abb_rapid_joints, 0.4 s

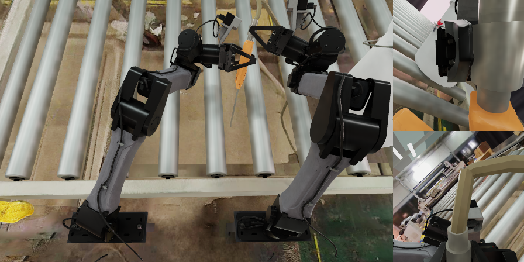R joints -13 119 69 71 -75 64, 488 -170 235, 45 89 10, 67 -26 -69, 24. L joints -26 150 108 67 73 -65, 450 -172 167, -19 -98 10, -71 21 67, 92. Camera -4 2 698, 39 -2 -92, -1 -100 2
T_ROB_R: MoveAbsJ [-12.9,118.9,69.4,70.8,-75.3,63.6], vmax, fine, tool0;
T_ROB_R: g_MoveTo 24.1;
T_ROB_L: MoveAbsJ [-26.1,150.0,107.8,66.7,73.0,-65.1], vmax, fine, tool0;
T_ROB_L: g_MoveTo 91.6;

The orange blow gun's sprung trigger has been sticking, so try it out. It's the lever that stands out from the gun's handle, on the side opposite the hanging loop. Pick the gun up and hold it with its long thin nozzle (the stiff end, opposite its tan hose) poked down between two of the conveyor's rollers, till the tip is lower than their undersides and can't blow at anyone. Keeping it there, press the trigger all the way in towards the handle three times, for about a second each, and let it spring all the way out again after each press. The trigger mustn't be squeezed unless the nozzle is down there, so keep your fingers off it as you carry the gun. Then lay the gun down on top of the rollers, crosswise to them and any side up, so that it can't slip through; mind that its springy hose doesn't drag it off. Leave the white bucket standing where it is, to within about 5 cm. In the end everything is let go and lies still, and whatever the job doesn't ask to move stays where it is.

T_ROB_R: MoveAbsJ [-13.3,119.4,68.9,70.4,-74.3,62.1], vmax, fine, tool0;
T_ROB_R: g_MoveTo 0.0;
T_ROB_L: MoveAbsJ [-26.1,150.1,107.9,66.9,72.9,-65.2], vmax, fine, tool0;
T_ROB_L: g_MoveTo 30.8;
